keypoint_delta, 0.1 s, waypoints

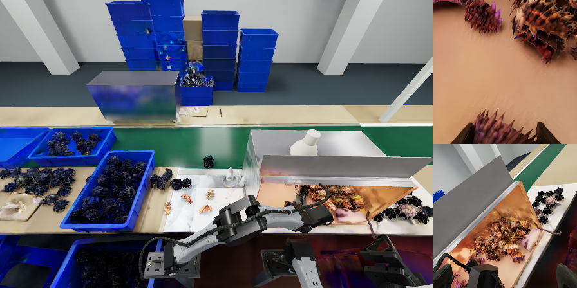R 411 436 81, 67 17 72, 60 45 -66, 93. L 368 754 342, 26 70 67, 93 0 -37, 58. Camera 805, 1 71 71, 100 -1 0

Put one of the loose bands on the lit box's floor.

R499500501502500499501500498 L500502502477502508515500492
